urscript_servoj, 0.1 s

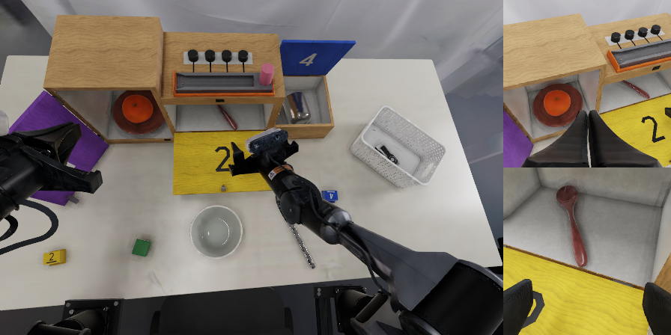R joints 37 101 -45 29 -22 -16, 393 -71 130, 79 33 -52, 35 -93 -5, 83. L joints -13 60 -65 -6 44 6, 311 203 367, 80 -25 -55, -30 -95 0, 0. Camera 150 -6 707, 29 -10 -95, -5 -99 9
servoj([0.6414, 1.7696, -0.7832, 0.5094, -0.3786, -0.2824]) # right
rq_move(43) # right
servoj([-0.2323, 1.0395, -1.1408, -0.1104, 0.7685, 0.1116]) # left
rq_move(255) # left

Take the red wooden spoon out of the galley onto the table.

servoj([0.7242, 1.9429, -0.9016, 0.5680, -0.5078, -0.3312]) # right
rq_move(45) # right
servoj([-0.2222, 1.0403, -1.1361, -0.1113, 0.7882, 0.1080]) # left
